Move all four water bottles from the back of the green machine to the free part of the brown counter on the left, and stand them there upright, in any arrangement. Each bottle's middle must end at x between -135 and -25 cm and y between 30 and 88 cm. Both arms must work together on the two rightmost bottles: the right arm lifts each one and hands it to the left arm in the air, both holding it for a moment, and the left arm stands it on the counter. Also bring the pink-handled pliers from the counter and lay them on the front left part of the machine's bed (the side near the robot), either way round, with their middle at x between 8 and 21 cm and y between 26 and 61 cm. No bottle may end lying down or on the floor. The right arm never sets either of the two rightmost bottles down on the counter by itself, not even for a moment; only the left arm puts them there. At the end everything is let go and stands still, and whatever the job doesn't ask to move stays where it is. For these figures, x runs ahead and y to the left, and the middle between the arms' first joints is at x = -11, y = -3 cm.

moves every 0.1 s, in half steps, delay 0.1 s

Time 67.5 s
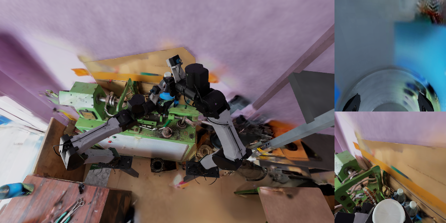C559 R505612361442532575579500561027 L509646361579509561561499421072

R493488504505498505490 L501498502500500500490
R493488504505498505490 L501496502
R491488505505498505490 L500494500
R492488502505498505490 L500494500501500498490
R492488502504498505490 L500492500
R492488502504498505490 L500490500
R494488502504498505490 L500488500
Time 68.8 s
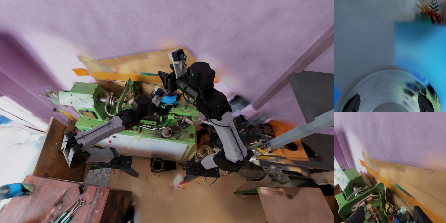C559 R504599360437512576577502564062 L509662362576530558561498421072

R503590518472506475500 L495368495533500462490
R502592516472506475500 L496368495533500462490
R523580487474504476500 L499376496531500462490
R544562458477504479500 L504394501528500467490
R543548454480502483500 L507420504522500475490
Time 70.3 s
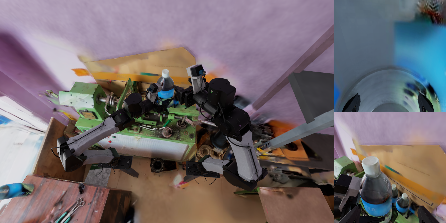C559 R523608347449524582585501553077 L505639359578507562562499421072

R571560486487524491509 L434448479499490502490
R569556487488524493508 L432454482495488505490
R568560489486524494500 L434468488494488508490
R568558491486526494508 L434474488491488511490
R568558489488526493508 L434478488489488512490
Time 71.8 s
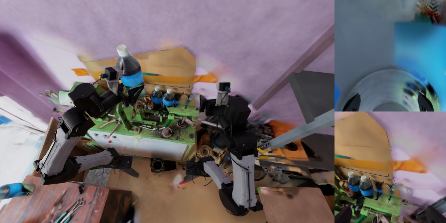C559 R556624345487530595599502513093 L473603346568502573573499432072

R515536485489502497500 L499530511487498512490
R509532487489500497500 L504534515487500512490
R509532487489500497500 L505538519487498512490
R510532485489502497500 L508538521487498512490
R508532485491500496500 L510538520487500512490
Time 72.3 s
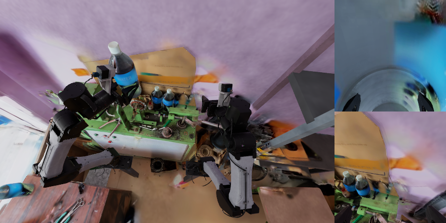C559 R559626345490530595600502509093 L470600344567502574574499433072

R504530484491500496500 L512540521487500512490
R500528485491498496500 L515540523487500512490
R498526486489498497500 L519542522487500512490
R501526487489498497500 L519544524487500512490
R501526487489498497500 L519544524487500512490
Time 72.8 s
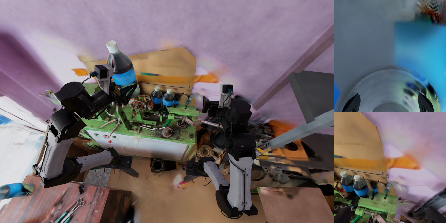C559 R560626345491530595600502508093 L469599344567503574574499433072

R499526488489498497500 L519544524489500512490
R499524488491498496500 L519540522488500510490
R500518492491498498500 L513532515491500507490
R501512496 L507522509495500504490
R498504499 L504514505
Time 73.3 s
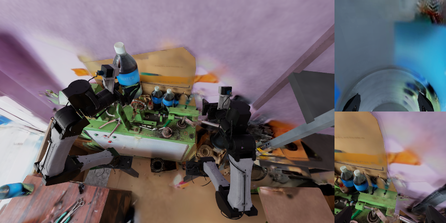C559 R560630343491535593600501510093 L471604347567510574574499433072

L501506502
R501496502
R501496504 L498494499
R499494502 L497492497
R501496502 L497490497
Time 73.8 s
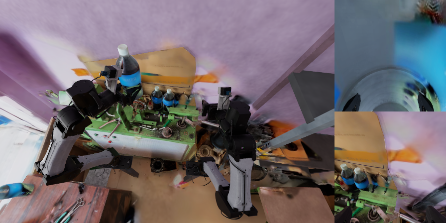C559 R559630343490536593599501510093 L472606347567511574574499433072

R501496502 L497492497
R501496502 L497492497
R501496502 L497492497
R501496502 L499492498
R501494502 L501494502
R501494502 L502496501
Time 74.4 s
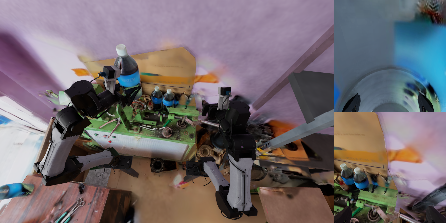C559 R559630343490536593599501510093 L471605347567511574574499433072

R500494500 L502496506
R500496500 L498496513502496499490
R500496500 L493498527502490499490
R500496500 L488500545502484499490
R500496500 L483502565502480499490
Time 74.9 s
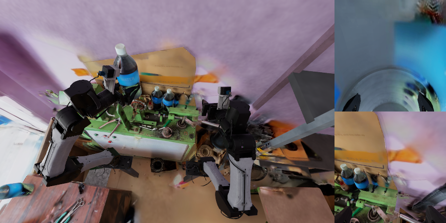C559 R559630343490536593599501510093 L469605348564511576576499436072

L476506584502474499490
L469508596502470499490
L457510606502466499490
L438508611504462499490
L417506617506456498490
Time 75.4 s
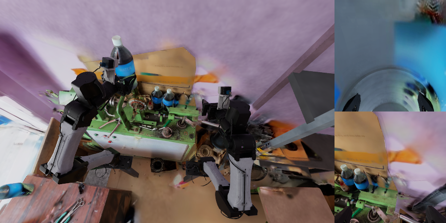C559 R559630343490535593599501510093 L460610367545513588589499455072

L397506619508452498490
L376506619510450497490
L352510615510446497490
L328512605510444499490
L307514590511442501490
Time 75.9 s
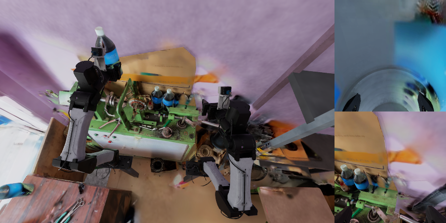C559 R559630343490535593599501510093 L432617391509515598600499491072

L287516571513440501490
L269518549513438502490
L253520523514436504490
L240522493514434504490
L233524460514434506490
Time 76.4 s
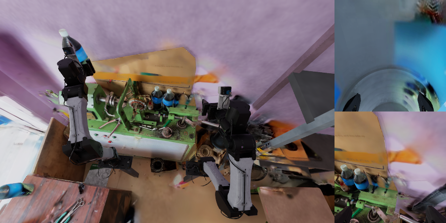C559 R559630343490535593599501510093 L382628400465516592593499536072

L232526427513432509490
L234526393513432511490
L246526362512434511490
L260526331512434513490
L281528302510434514490
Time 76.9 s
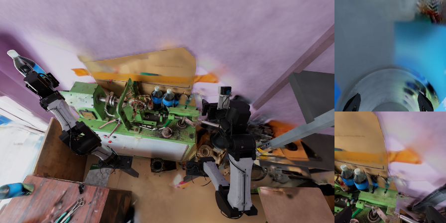C559 R559630343490535593599501510093 L325644376425517564565499576072

L306528279509436516490
L332528263507436517490
L358526249507438517490
L387526241505440517490
L417524239503442518490
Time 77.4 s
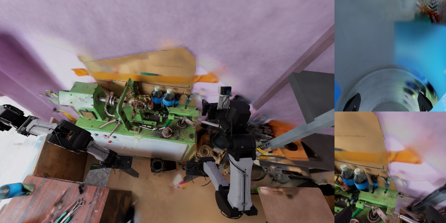C559 R559630343490535593599501510093 L289659324404517522523499597072

L444522239501444518490
L470518249501448516490
L492516259499452517490
L510512274497454518490
L525510295496458516490
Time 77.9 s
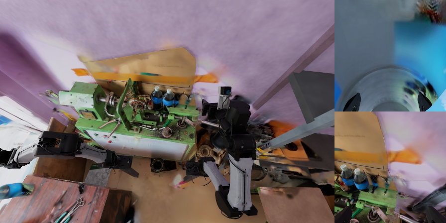C559 R559630343490535593599501510093 L283672268403516483483499599072

L533508318496462516490
L540504341496468514490
L542500361494472514490
L540496385494476514490
L534492409493480512490
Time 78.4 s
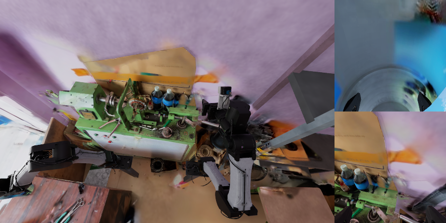C559 R559630343490535593599501510093 L292680233410515459459499591072

L526486438495486512490
L515480465495492510490
L505474488495498510490
L496474501495500510490
L497476503495500510490
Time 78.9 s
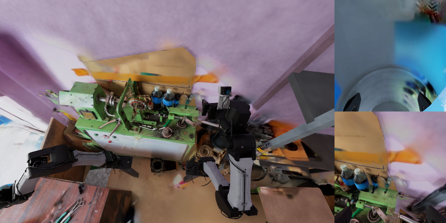C559 R559630343490535593599501510093 L296682223413513452452499588072

L497478503496500507490
L497480503496500507490
L497482503495500505490
L497482503495500505490
L497482503498502507490
L497482503498502507490
L497482503498502507490
L497482503497500505490
L497482503497500505490
L496482501497500505490
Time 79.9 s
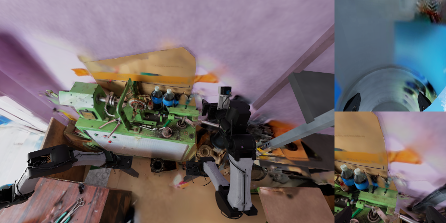C559 R559630343490535593599501510093 L296681224413512453452499588072

L498482501497500505490
L499482498497500505490
L499484498497500505490
L487508491497500505490
L472536483497500505490
L460560478497500505490
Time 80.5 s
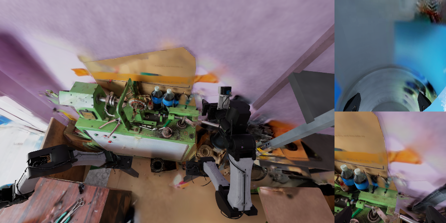C559 R559630343490535593599501510093 L295683223413511453452499588072

L457576475
L462572476
L462554477495500510490
L464536477492500515490
L465526479490500517490
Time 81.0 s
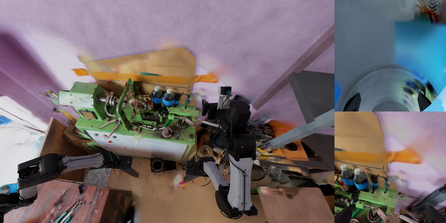C559 R559630343490535593599501510093 L288707220413518453452499588072

L467526480490500517490
L472532481490500517490
L477542484492500515490
L480552487493500512490
L485556490495500510490
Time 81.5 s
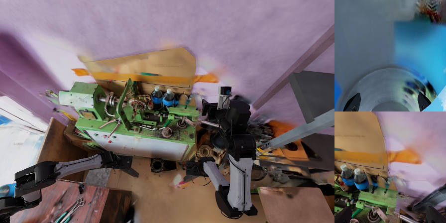C559 R559630343490535593599501510093 L283721217413514453452499588072

L490558493495500510490
L494536493493500510490
L495530495493500512490
L495524495493500512490
L494520493492500515490
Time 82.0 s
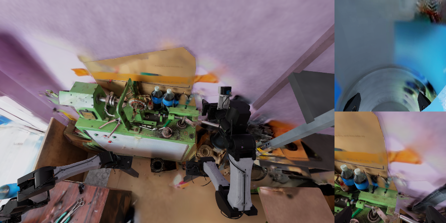C559 R559630343490535593599501510093 L283737217413516453452499588072

L495522495493500512490
L497520497495498510490
L499518496494500508490
L499512496494500508490
L499520498497500505490
